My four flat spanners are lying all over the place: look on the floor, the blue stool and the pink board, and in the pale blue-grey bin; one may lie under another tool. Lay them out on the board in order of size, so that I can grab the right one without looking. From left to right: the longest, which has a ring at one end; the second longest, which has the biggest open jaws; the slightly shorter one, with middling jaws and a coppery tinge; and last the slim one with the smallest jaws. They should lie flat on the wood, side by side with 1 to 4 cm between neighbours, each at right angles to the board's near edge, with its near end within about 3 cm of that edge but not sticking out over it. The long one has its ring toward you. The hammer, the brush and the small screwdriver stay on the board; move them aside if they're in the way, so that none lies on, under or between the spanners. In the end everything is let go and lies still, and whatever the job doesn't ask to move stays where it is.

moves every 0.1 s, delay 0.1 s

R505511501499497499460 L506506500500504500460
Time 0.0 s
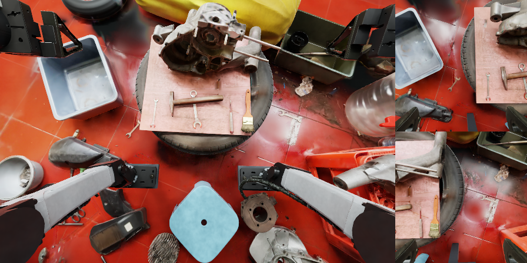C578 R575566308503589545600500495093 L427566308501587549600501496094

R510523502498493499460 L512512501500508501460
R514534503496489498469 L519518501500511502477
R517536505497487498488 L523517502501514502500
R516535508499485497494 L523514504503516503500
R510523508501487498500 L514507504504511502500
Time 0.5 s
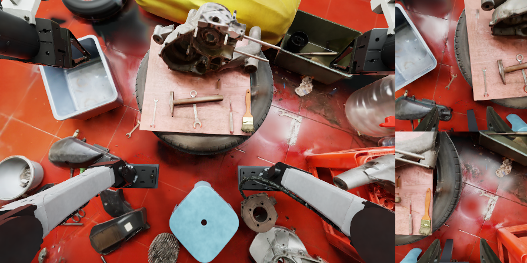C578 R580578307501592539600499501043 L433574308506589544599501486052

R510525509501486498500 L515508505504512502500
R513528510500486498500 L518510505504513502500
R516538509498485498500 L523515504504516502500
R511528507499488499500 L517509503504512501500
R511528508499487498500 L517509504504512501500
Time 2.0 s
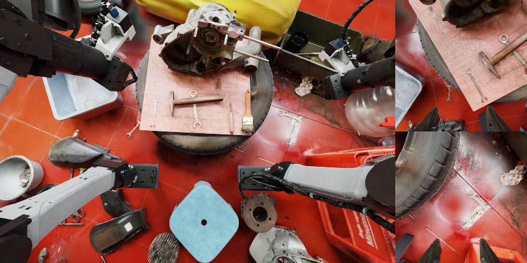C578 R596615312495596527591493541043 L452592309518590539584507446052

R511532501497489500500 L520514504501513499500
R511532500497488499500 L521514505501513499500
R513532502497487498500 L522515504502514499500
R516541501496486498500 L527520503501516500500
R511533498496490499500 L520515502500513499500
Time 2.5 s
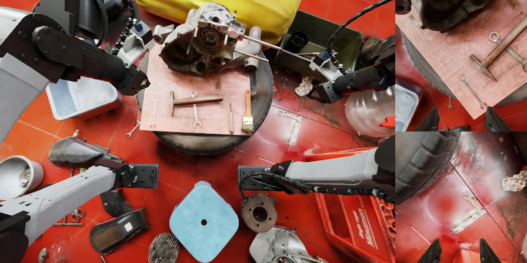C578 R602628314493597523585493553043 L459599310522591535574508433052

R512532498496489498500 L520514503501513499500
R513533499496488497500 L522515503501514499500
R517542499494486498500 L526520502501516500500
R513532498495490499500 L521516502500513499500
R514530500496489498500 L520516502500513499500
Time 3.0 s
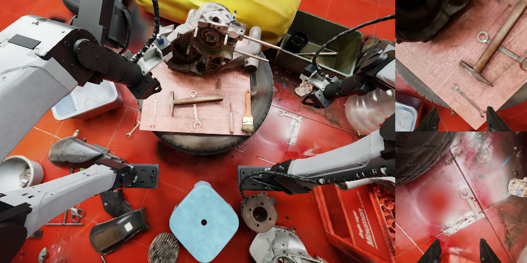C578 R607642314492598517577495564043 L466605310525592530563508423052

R517528503497488496500 L521516503501514499500
R520536504496487496500 L526521501500517499500
R514530499496490498500 L520517500500513499500
R514530498496489498500 L520516500500513499500
R515531500496488498500 L521516501501514499500
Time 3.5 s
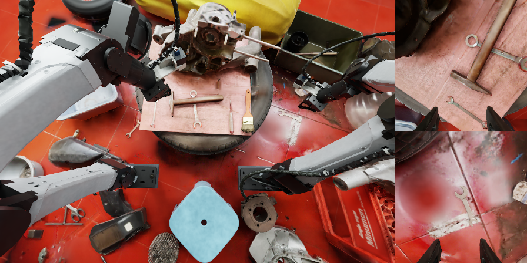C578 R612655316494599512568495573043 L472612311527593526551509415052

R518539501495487497500 L524520500500517499500
R512531498495490498500 L519517499499514499500
R511531496495489498500 L518516499499514499500
R513532498495488498500 L519517499500515499500
R516538499495487498500 L521520498499516499500
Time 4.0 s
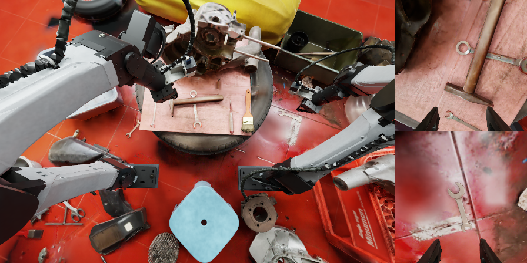C578 R618667318497600509558495582043 L477618312529593521538509408052

R510533494494490499500 L517517498499513498500
R506529492494491500500 L514514498499512498500
R505523494495491499500 L512512497499511498500
R506523496495492499500 L512512497499511498500
R503522493495493500500 L511511496499510498500
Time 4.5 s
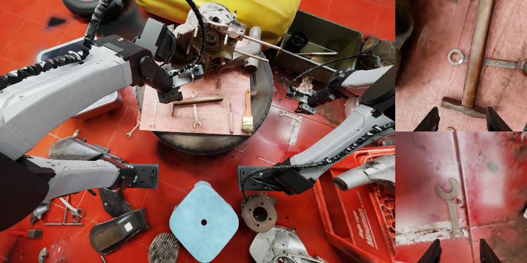C578 R622678319499600505548496588043 L481624312530594517526509404052

R501520492495494501500 L510509496499509498500
R500516492495495501500 L509508495498508498500
R500515492495495501500 L508509495498507499500
R499514492495496501500 L508508495498506499500
R498515491495496502500 L508507495498506498500
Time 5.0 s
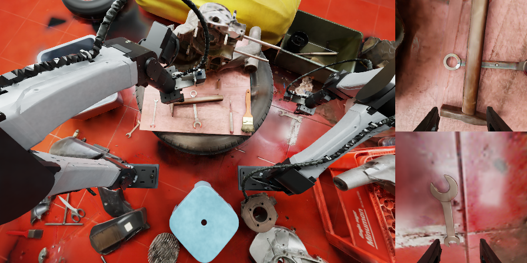C578 R624683319501600504542496591043 L483626313531594515520509402052

R498515491495496502500 L507507496498506498500
R497512491496497502500 L506506496498505498500
R496509491496498502500 L506505495498505498500
R496507491496498502500 L506503495498504498500
R495507490496499503500 L506503495498503498500
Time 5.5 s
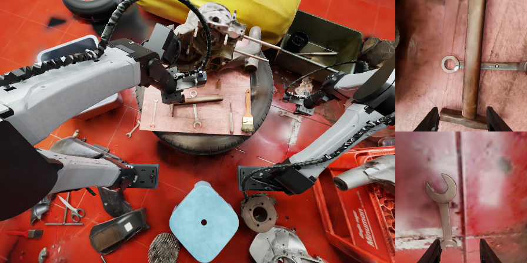C578 R625686320502600503540496592043 L483628313531594514517510402052

R495507490496499503500 L506503495498503498500
R495507490496499503500 L505503495498503498500
R495506490496499503500 L504503496498503498500
R496504492496500502500 L503502497
R498501494 L501502498
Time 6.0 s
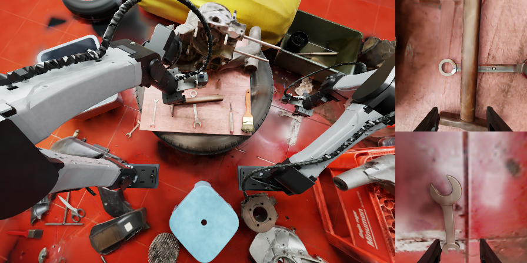C578 R624687318500600501539499592043 L485628312532594513515508401052

R499500497
hold
hold
hold
hold
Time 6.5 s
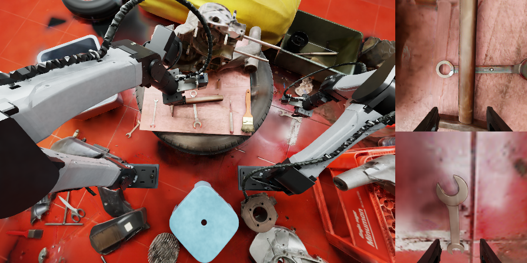C578 R623687317500600499539501592043 L485628311533594512513508401052

hold
R500506499 L500508499
R499513498 L501517498
R498518497 L502521498
R499519496 L503520500501498500500
R500515497 L505514502
R500513497 L505511503503498499500
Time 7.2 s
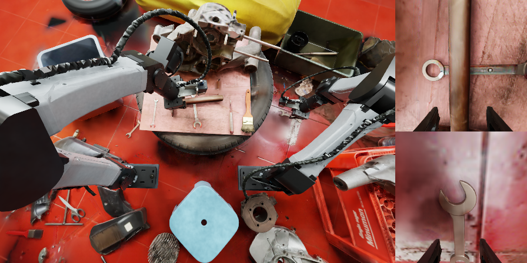C578 R623692315499600498539503592043 L485635309532594510513506401052

R500512498 L504509504502498499500
R499513498 L503508505502497500500
R498512497501500500495 L502508504501497500495
R498511498502500500495 L501508503501497500495
R499507499502500499482 L500508503
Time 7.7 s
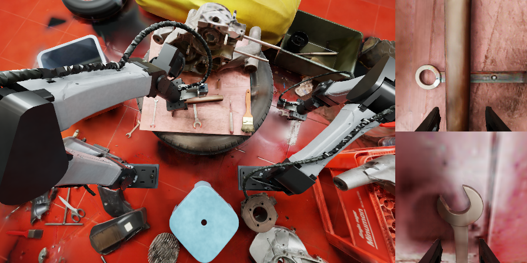C578 R622696315499600498539502592040 L486639310533594511513507401049

R498506498501500500485 L500508503
R497506497501500500477 L501505503501498500485
R496506495500500501485 L501504503501498501485
R495506494499500501492 L500504502500498501492
R495506494 L499503502
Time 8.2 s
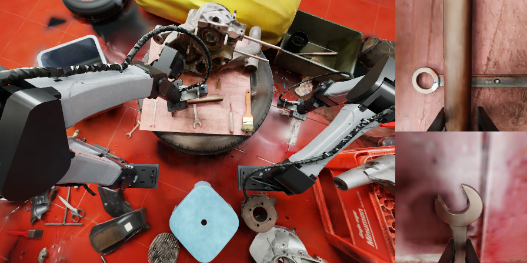C578 R623696316501600500539499592014 L486641310534593512513507401034

R495506494 L499503502
R495506494 L499503502
R495505494499500501486 L499503502500498501484
R496505494 L499503501500498502484
R496498495 L498502501500499502474
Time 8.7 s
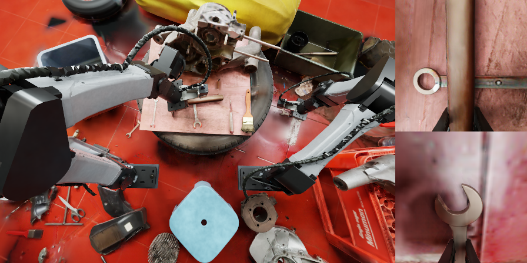C578 R623696316501600500539499592014 L486641310535593512514508401025

R496492495 L498502500500499502477
R495477494499502502490 L498496500500499502477
R493462493499504502490 L498490500500499502477
R496463497500504502490 L498490500
R500452504503507500490 L493484504
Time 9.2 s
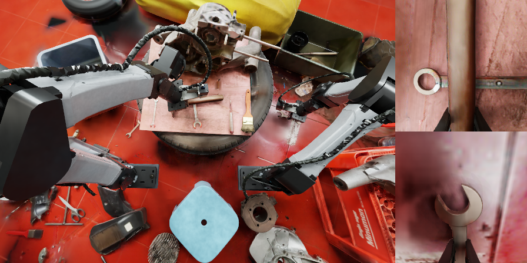C578 R620694312498600496540504592014 L486641310534593512514507401024

R500448506505509499490 L489479507
R494444500504511500490 L486474511
R490442499504512501490 L480470520503501499490
R487443498504513501490 L476467527504502498490
R484446497504512502490 L474467529505504497490
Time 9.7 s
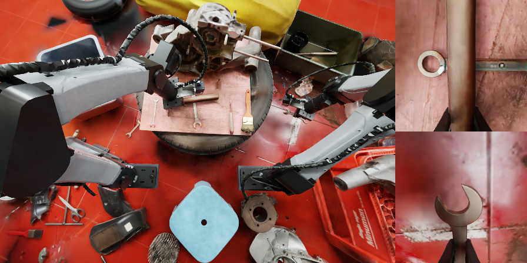C578 R619678310498600498549503587014 L481639312530595509516504401024

R479448496503512502490 L474469528504505496490
R477450496503512502490 L476472524503506496490
R477452496503511502490 L479475521502506496490
R480463500503508502490 L487479514501506496490
R481468501503507501490 L492480513501506495490
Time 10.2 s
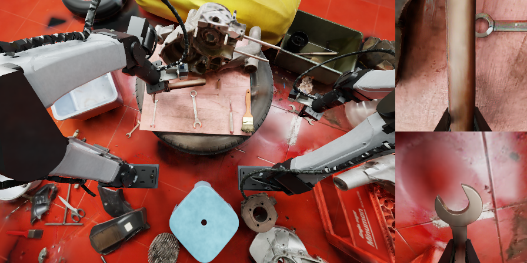C578 R614662306497600499561503580014 L468632322529595512517507402024

R481473501503506501490 L495481513501506495490
R480474500503506501490 L496481515502505495490
R484474503504505501490 L496481515502504495490
R487476505504505500490 L498482512502503495490
R488479504504504500490 L499482510502503495490
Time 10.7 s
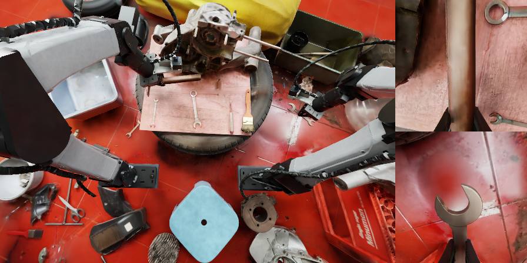C578 R609656304496600498566504575014 L464631327530595510514506401024

R488480504504503500490 L500483509502503495490
R488481504504503500490 L500483509502502495490
R490481505504502500490 L500482510502502495490
R490481505504502500490 L500482509502502495490
R492484505504502500490 L502483507502502495490
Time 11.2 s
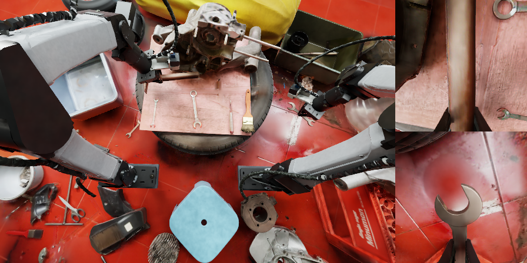C578 R606652303496600498568504573013 L462630330530595509513505401024

R493486505504501500490 L503484505503502495490
R494487506504501500490 L504484503502502495490
R494488507504500500490 L504484503502502495490
R495488507505500500490 L504484503502502495490
R495488507505500500490 L504484504503502495490
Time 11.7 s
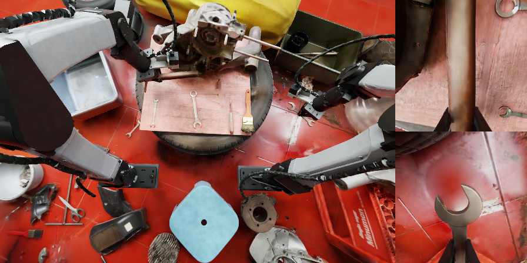C578 R605651303496600498569504572013 L462630330530595509513505401024

R496489506504500500490 L504486504503501496490
R497493505 L503489502502501497490
R498498502 L502491501
L501492501
L500494501
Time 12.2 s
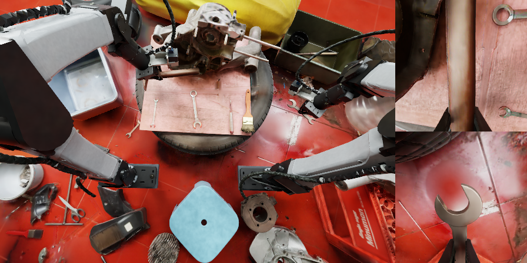C578 R604648305496600502569501572013 L463628331534594509512505401024

L500495501
L500496501
L499497501
hold
hold
